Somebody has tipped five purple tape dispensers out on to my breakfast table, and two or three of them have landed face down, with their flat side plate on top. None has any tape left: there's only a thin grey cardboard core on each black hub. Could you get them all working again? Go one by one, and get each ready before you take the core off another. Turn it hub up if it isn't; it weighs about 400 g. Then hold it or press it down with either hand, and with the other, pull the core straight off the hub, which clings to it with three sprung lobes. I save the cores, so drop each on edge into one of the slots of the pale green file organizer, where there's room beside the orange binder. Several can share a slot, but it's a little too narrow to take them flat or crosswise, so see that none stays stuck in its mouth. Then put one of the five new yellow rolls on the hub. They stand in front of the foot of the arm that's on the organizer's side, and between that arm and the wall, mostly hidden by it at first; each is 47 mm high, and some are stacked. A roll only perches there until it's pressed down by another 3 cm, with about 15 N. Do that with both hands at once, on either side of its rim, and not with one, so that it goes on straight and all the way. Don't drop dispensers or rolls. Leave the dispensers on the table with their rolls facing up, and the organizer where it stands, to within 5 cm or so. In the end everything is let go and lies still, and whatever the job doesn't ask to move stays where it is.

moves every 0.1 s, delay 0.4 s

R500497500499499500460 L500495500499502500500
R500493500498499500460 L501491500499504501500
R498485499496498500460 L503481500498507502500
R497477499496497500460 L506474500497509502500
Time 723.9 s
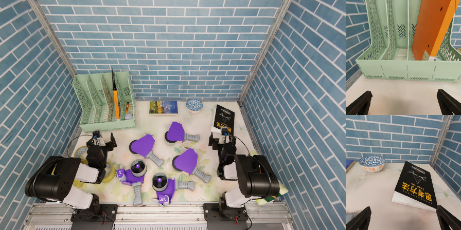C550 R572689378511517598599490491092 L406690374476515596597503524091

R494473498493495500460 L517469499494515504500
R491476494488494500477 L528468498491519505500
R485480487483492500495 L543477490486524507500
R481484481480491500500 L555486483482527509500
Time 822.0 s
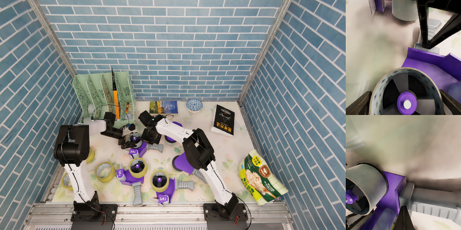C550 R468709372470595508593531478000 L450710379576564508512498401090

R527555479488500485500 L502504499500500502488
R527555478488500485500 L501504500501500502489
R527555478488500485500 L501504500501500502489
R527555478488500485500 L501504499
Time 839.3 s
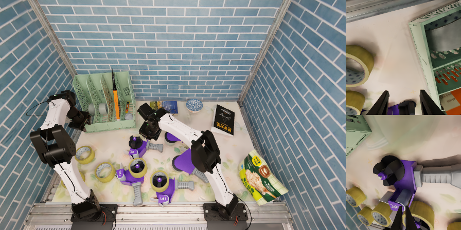C550 R467691370463592513586539468005 L383689380507599508528490595044

L472501451500533507500
L471505460500531507500
L472508468501528508500
L478507482502523507500
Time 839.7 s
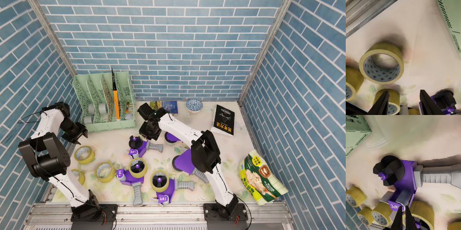C550 R467691370463592513586539468005 L380692360509600501555494583044

L482505492503518507500
L486497500505512507500
L488494502505507506500
L490491502505503505500
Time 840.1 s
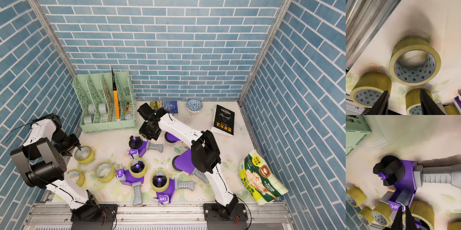C550 R467691370463592513586539468005 L374698348508600495574498567044

L490489502505502505500
L491490501504501505500
L491490500504500504500
L493490500503499504500
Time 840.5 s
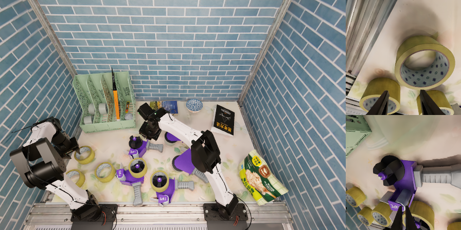C550 R467691370463592513586539468005 L373700347505600495581498559044

L496492500503500503500
L498496501
hold
hold
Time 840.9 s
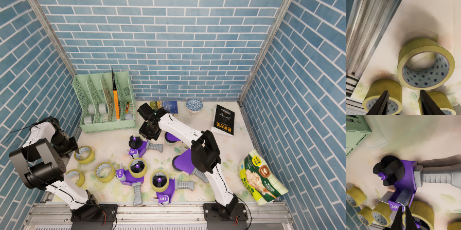C550 R467691370463592513586539468005 L371699348503600498581499559044

hold
hold
L499505501
L498509502
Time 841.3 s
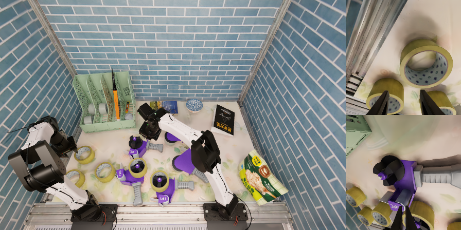C550 R467691370463592513586539468005 L371697347501600499581500558044

L495516503
L493523504
L494523504
L496522504
L498517503
L499516503
L499519502
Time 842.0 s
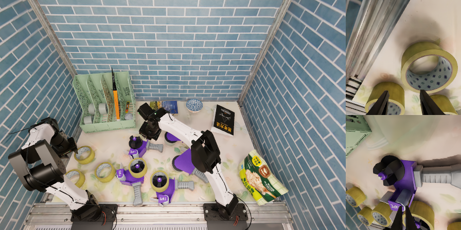C550 R467691370463592513586539468005 L370702348501600499581500559044

L499522502
L499523502
L499522502
L499515502
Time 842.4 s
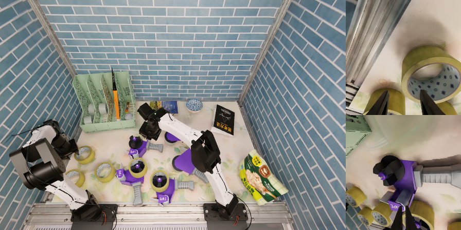C550 R467691370463592513586539468005 L369705348501600500581500558044

L499510502
L499507502499500499460
L500506501499500499460
L500506500498500499478
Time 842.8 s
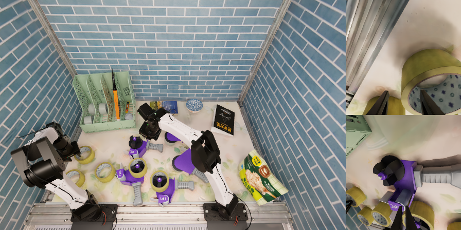C550 R467691370463592513586539468005 L370710348501600499581500558044

L500506500498500499492
L500506500498500499493
L500506500498500499493
L501497500
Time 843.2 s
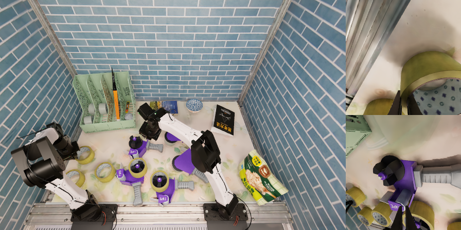C550 R467691370463592513586539468005 L369711348501600500581500558008

L500489500
L502478501499501499493
L502467502500503500493
L517460508501510500493
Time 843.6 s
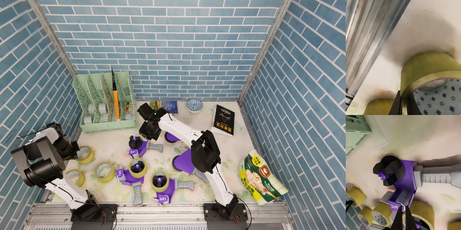C550 R467691370463592513586539468005 L369710348501600499581500558008

L533456512501517500493
L554457517501525500493
L568458521502529500493
L573463521502530499493
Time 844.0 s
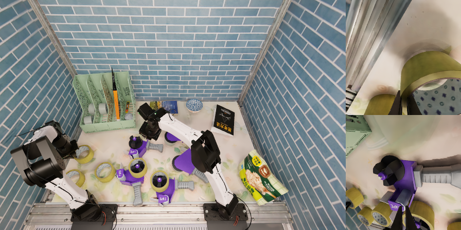C550 R467691370463592513586539468005 L369706349501600498582500557008

L572467520501529499493
L571469520502528499493
L572472521502528499493
L572478521501528499493
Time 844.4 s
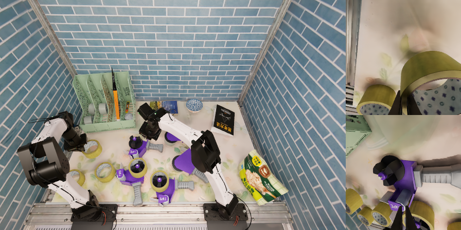C550 R467691370463592513586539468005 L388698356500600497595501530007

L571483521499528499493
L563489517499525499493
L555491514499522499493
L538496508499516499493
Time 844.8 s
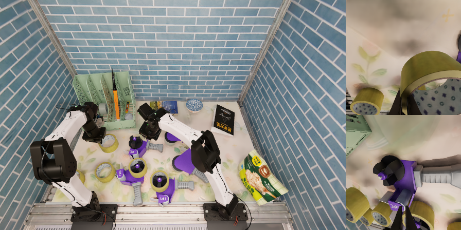C550 R467691370463592513586539468005 L411691365499600499600501497007

L526500505499512499493
L514499501500507499493
L508496500501504499493
L505493501
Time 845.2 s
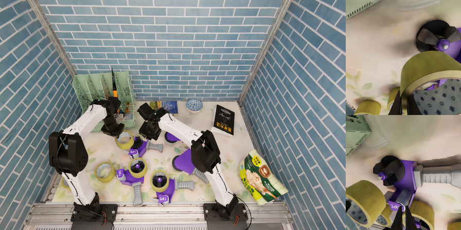C550 R467691370463592513586539468005 L430690371499600498596501472007

L505493501
L505493501
L504493501
L504493501
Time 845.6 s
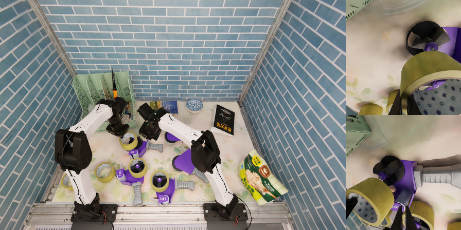C550 R467691370463592513586539468005 L432692371498600497595500467007

L504493501
L504493501
L503494500
L501495499
L500496499
L500496499
L500496499
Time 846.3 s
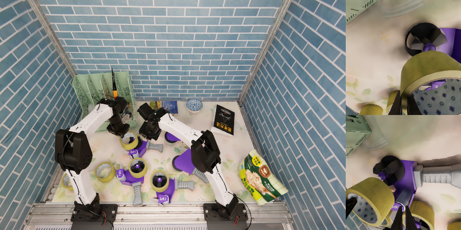C550 R467691370463592513586539468005 L433691372499600498594500466007

L500497499
L500498499
hold
hold
hold
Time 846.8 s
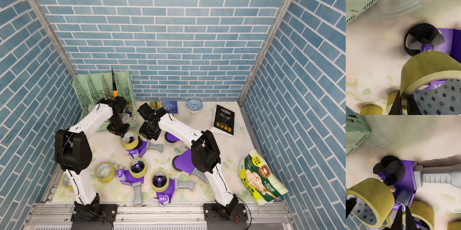C550 R467691370463592513586539468005 L433690372499600498594500466007

hold
R503493502500502501500 L502501506
R505487504500503501500 L505501513
R515481514500506500500 L509504521
R525477524500508500500 L512513526497500501493
R538481535500511500500 L510524520494500502493
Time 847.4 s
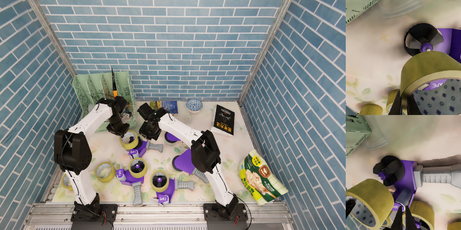C550 R467691370463592513586539468005 L433690372500600499594500466007

R549489541499513499500 L508529513493499503493
R548499537498512498500 L503528504494499502493
R540502532498509499500 L501525501496499502493
R525509520499506499500 L500524501497499502493
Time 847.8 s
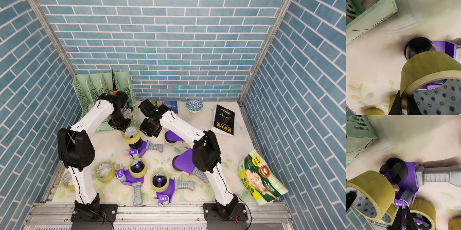C550 R471684375462591516583541464005 L437688380500600502594500465007

R513515510499503499500 L499527499497499502493
R505514503 L499525499497499502493
R503511501 L499521500497499502493
R502506502 L500517501498499501493
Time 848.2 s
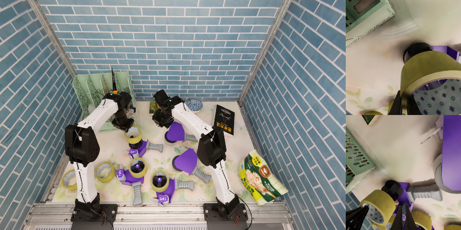C550 R486683388466592521578540451005 L437692381500600499594500465007

R502506502 L500516501498499502493
R503506501 L499516500497499502493
R503506501 L499516499497499502493
R503505501 L499515498497499502493
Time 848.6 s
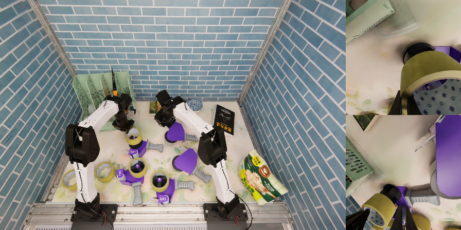C550 R486685388466592520578540451005 L437694381500600499594500465007

R502503501 L499513498497499502493
L499507499
hold
hold
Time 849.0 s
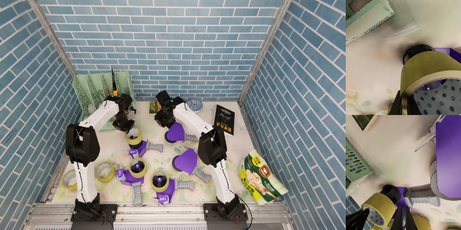C550 R486686388466592520578539451005 L438696381499600498594500466007

hold
hold
hold
L500503500
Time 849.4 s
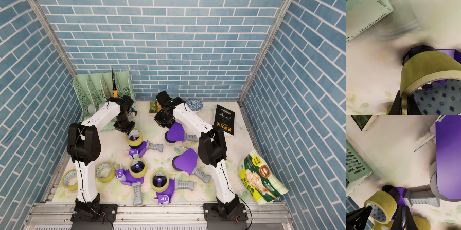C550 R486687388466592520578539451005 L438698381499600497594500466007

L500507500
L500510500
L500512500
L500508501
L500505501
R497500498 L500503499
R493500497500499500500 L500503499
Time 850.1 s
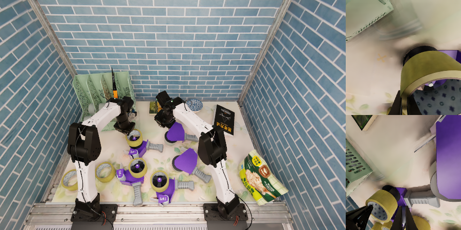C550 R486687388466592520578539451005 L437700381498600497594501466007

R487501494500498500500 L500503499499500499521
R482501492500497500500 L500503498499500499521
R474503488500495500500 L500496498499500499516
R468502486500495501500 L500487499
R464502484500494501500 L501474501
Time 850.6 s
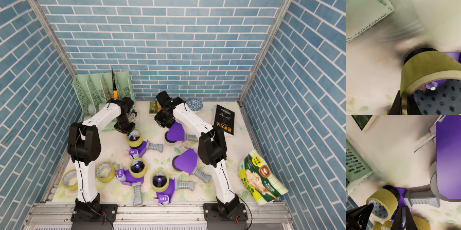C550 R486687388466592520578539451005 L437701381498600498594501466012

R461501483500494501500 L501462502
R461501483500494501500 L501467502503500494500
R462503482500494500500 L500479498503499489500
R467504483499495500500 L501490495504499483500
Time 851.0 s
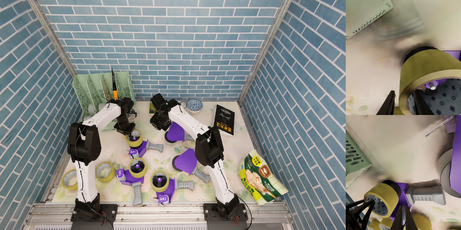C550 R478689383465592517581539457005 L437700380498600497594501466027

R471505485499496500500 L499489500509498478500
R478506488499498499500 L502486506513499477500
R482507489499498499500 L505484511515500478500
R488507492 L508486514513501483479
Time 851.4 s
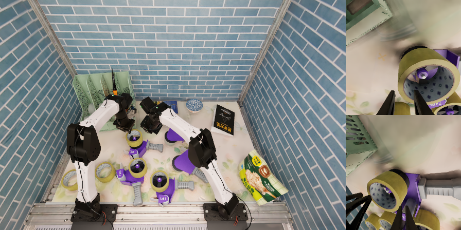C550 R465690378462592515584540465005 L438695380505600496594494468027

R492506495 L507490515511502487479
R495503498 L505490513509502491490
R496503499 L503489509507502494500
R496503499 L502488507506501496500
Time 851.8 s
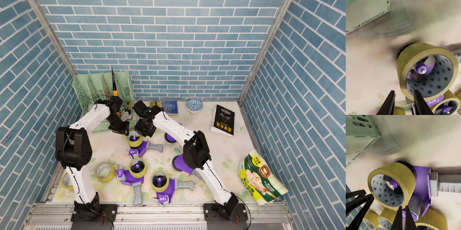C550 R459693375462592512586540468005 L437695379523597503593479471016

R496503499 L501487506505501497500
R496503499 L501488505505501497500
R496503499 L500488504505501497500
R496502499 L500489504505501498500
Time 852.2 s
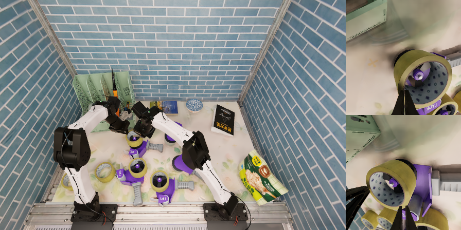C550 R459693374462592512586539468005 L438696381529596506592474470002

R498500501 L500490503504501499500
R499498502 L500495501
R500496503
R500496503
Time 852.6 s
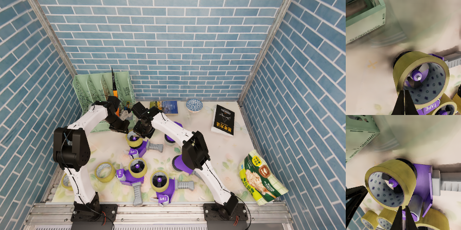C550 R458694373463592511586539467005 L438694382530595508591473469002

R500496502
R500498501
hold
hold
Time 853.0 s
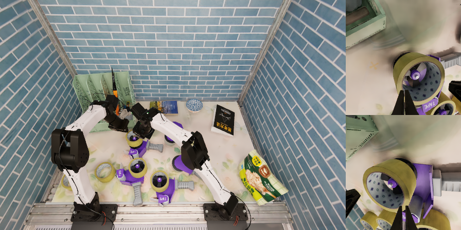C550 R458694374463592512586539467005 L438693382531595510591474467002

R501506501 L498505502
R500511502 L497509504
R501513502 L497510503
R502515500 L498512502
R503513500 L500513501
R503512500 L500514501
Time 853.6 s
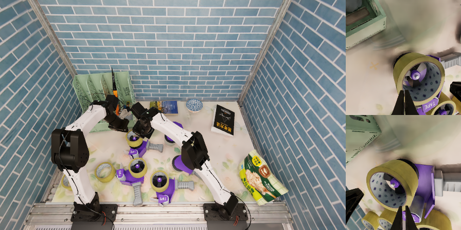C550 R457694374462592513586540467005 L438693383531594511591474467002

R503514499499499499500 L501516498496500500500
R505518497498499497500 L501519495495500501500
R506521495496499496500 L501521493493500501500
R508527493495499494500 L502523492492501501500
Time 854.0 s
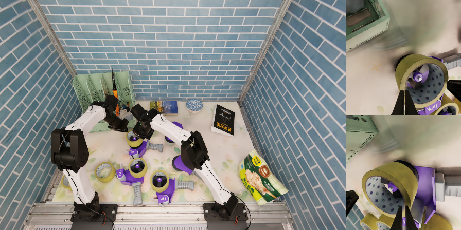C550 R457697374463592513586540467005 L437694383531594512591474467002

R508530493495499494500 L502524494493500501500
R508533493495499494500 L502525494494500501500
R508537492495499494500 L502529494494500501500
R508540492495499494500 L501531494493500501500
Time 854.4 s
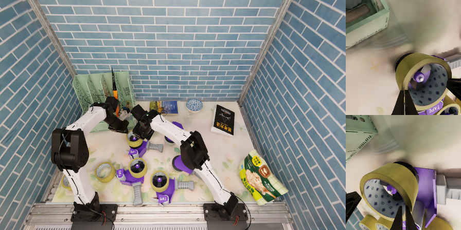C550 R456698375462592513586540467005 L437696382531595510591474468002

R508540492495499494500 L501533492492500501500
R507536493496499495500 L501531493493500501500
R507535493496499495500 L501531493494500501500
R508535493496499495500 L501531493494501501500
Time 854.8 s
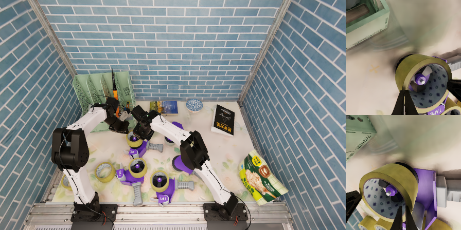C550 R457701375463592513586539467005 L438698382531594510591473467002

R509534491495499494500 L501529491492501501500
R510534490494499494500 L502527489491501502500
R513537487493498492500 L502525489491501502500
R514540486492498491500 L502526487490501502500
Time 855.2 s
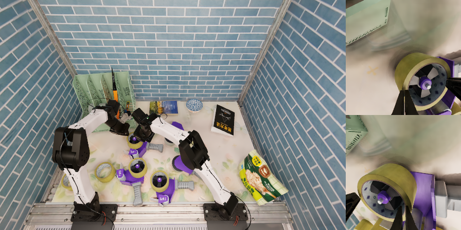C550 R457705375463592513586539467005 L437703382531594510591473468002

R514542485492498491500 L501528485489501502500
R515543485492498490500 L501530484489501502500
R515543485492498490500 L501529484489501502500
R515543485492498490500 L500529484489501502500
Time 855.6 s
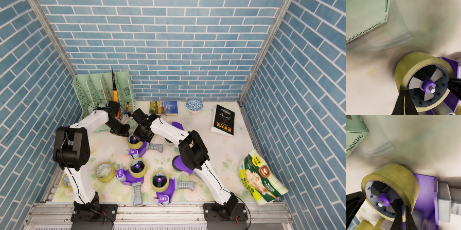C550 R456705375462591514585541467005 L437704382531595509591473468002

R515543485491498490500 L500529484489500502500
R515543485491498490500 L500529484489501502500
R515543485492498490500 L500529484489501502500
R515543485492498490500 L500529484489501502500
R515543485492498490500 L501529484489501502500
R515543485492498490500 L500529484489501502500
R514538486492498491500 L500522490492500502500
R512533488493499492500 L499515495495500501500
R510523491495499495500 L498499501498499501500
R508512494497499497500 L498483506501499500500
R506499496498499498500 L500475506506503499500
R505486498499499499500 L500469505512506499500
R510473495500496498500 L501471501518511498500
R513462493501493497500 L502474500523515497500
R528464484503487495500 L504481500526517496523
R542466475504482493500 L505483503528519496523
R553471468505478492540 L507482505529519496513
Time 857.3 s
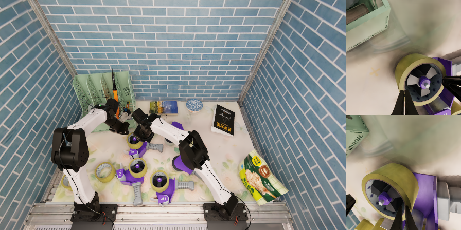C550 R456703375462592513586540468005 L437697383533593516589476462002

R555473469507476493540 L508479508531520495500
R554479471508476493540 L509477508532520495500
R553485472508475493521 L509477506532520495500
R551488473509475494512 L510476505533520495500
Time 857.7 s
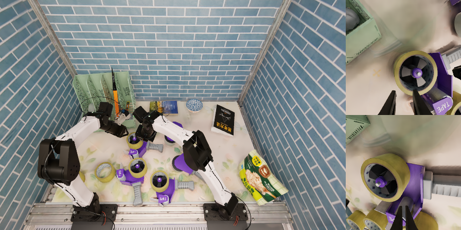C550 R465696368467594509592534480023 L437693379540586531580483443025

R551489473509474494500 L511475504533521495500
R551489473509474495500 L511475504534521495500
R550489473509474495500 L511474503534521495500
R550492472509474494500 L511474501534521495500
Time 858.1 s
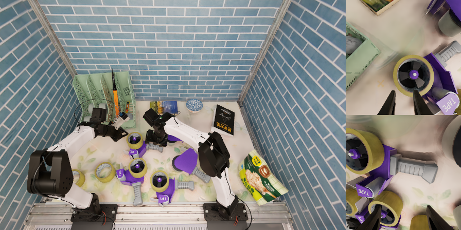C550 R482693358473596507596527503064 L438689377551574545568497427025

R551494472508475494500 L512472500534521495500
R551496471508475493500 L512472499534521495500
R553497471507475493500 L512472497534521495500
R553499469507474492500 L511472496534521496500
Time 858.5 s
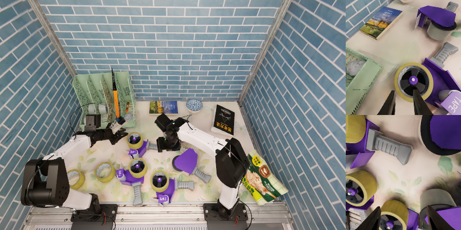C550 R498691349477597507594520526064 L440685376563557553555516418025

R554500468506474492500 L511472494534521496500
R554503466505474491500 L511473493534522496500
R554505466505474491500 L510476492534522495500
R551508467504475491500 L509480491532521495500
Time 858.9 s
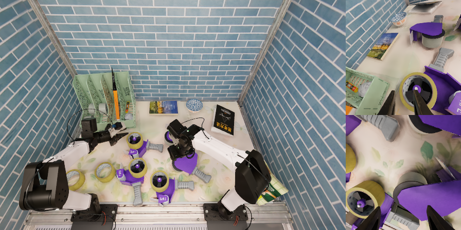C550 R513690341481598511587512548064 L442680375575538554541537417025

R548511469503476491500 L509482490531521495500
R539514474502479492500 L508482490528519496500
R532517478502481493500 L507483491526517497500
R521517484501485494500 L505488492519513498500
